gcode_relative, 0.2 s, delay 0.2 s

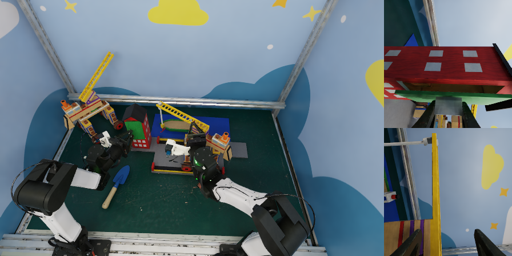R 384 -86 265, 98 19 4, -3 -3 100, 64. L 426 187 159, 90 -43 -1, 1 1 100, 30. Camera -115 -76 901, 62 -1 -78, 3 -100 3

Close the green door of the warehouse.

T1 G91 G1 X-0.2 Y-0.4 Z0.1
T2 G91 G1 X0.4 Y0.1 Z0.0 A0.0 B0.0 C0.0 S28.9
